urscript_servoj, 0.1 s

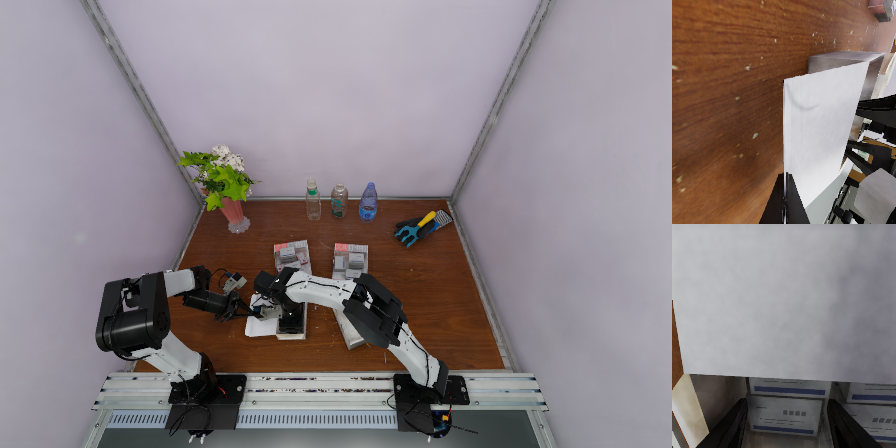R joints 65 128 102 -62 -5 -27, 179 86 38, -7 4 -100, 100 2 -7, 60. L joints 14 96 41 -52 48 21, 206 231 48, -1 -77 -64, 1 -64 77, 1. Camera -120 -47 889, 64 0 -77, 0 -100 0
servoj([1.1430, 2.2369, 1.7727, -1.0899, -0.0841, -0.4737]) # right
rq_move(87) # right
servoj([0.2433, 1.6702, 0.7074, -0.9007, 0.8357, 0.3666]) # left
rq_move(252) # left

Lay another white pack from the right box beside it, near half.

servoj([1.1418, 2.1985, 1.7703, -1.1137, -0.0712, -0.4829]) # right
rq_move(89) # right
rq_move(255) # left
